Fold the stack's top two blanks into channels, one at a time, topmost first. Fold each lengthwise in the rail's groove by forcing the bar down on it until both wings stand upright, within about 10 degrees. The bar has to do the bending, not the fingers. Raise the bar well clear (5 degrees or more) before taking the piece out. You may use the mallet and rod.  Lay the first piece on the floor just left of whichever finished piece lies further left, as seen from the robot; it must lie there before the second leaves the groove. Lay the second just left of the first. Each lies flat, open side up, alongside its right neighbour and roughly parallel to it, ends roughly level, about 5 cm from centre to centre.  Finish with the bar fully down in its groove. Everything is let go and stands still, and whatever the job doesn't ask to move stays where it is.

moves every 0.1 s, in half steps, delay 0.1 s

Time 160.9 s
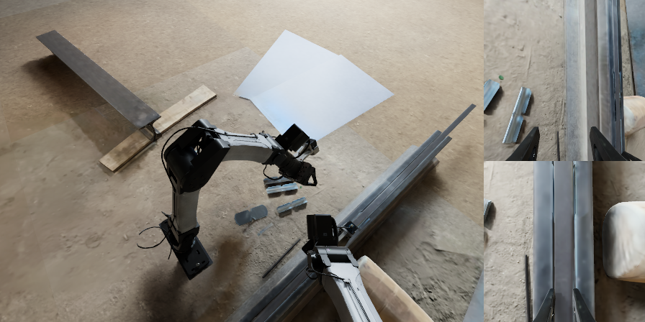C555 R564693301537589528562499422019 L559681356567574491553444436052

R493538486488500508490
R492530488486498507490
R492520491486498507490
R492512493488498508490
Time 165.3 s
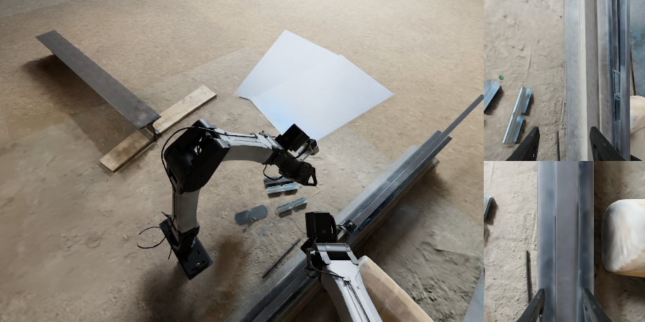C555 R563691300536590526563497422039 L559681356567574491553444436052

R501500498498500499460
R501500498498500499460
R499498502500500500481
R499500502500500500481
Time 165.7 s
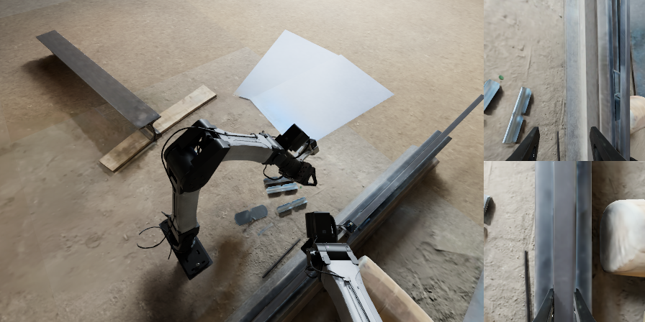C555 R563691300537590525563496422019 L559681356567574491553444436052

R499500502500500500481
R499496502
R497494503
R497482500503500497490
R497468500504500495490
R497450500507500492490
R498430499509502489490
R497408497513502485490
R496384499516502482490
R493360496520500477490
R490340494522500474490
R487326491525500471490
R482318487526500470490
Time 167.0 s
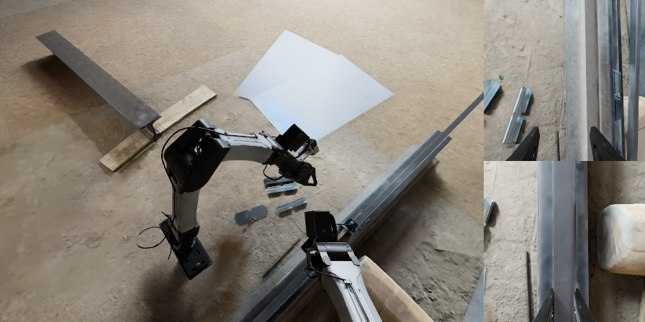C555 R563685300540588527562496422019 L559681356567574491553444436052

R480320486523500473490
R479326485521500476490
R477342483517500480490
R477356483516498485490
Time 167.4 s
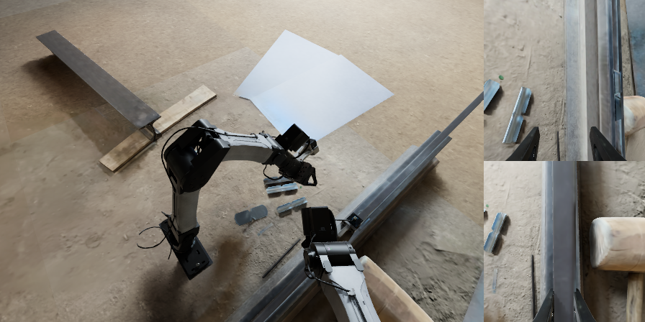C555 R562672299546584530561494421020 L559681356567574491553444436052

R479376485515498489490
R480390486515498492490
R480398486514498493490
R480404486514498493490
